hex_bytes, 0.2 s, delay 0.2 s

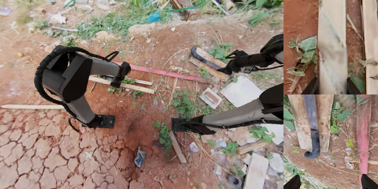R 533 462 312, -7 89 45, -44 38 -81, 85. L -220 614 237, -46 88 9, 24 2 97, 39. Camera 683, 0 97 23, 100 0 0

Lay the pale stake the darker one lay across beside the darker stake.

8008008008008008001577C68798247BC7B67C4FFF
